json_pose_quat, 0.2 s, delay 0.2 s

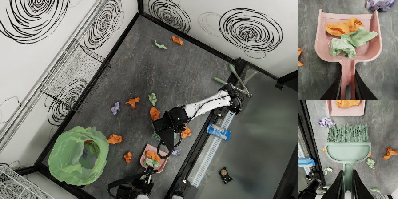R 230 -4 175, -1 3 -100, 100 7 0, 22. L 198 295 28, 2 -48 -88, -100 -7 2, 25. Camera 282 127 1224, 10 -17 -98, -86 -51 0
{"right": {"position": [0.230, -0.004, 0.175], "rotation": [0.011, -0.680, -0.733, -0.008], "gripper": 0.022}, "left": {"position": [0.198, 0.295, 0.028], "rotation": [0.177, 0.711, -0.657, 0.175], "gripper": 0.025}}

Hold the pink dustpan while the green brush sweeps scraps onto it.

{"right": {"gripper": 0.000}, "left": {"position": [0.196, 0.296, 0.029], "rotation": [0.174, 0.709, -0.660, 0.176], "gripper": 0.000}}
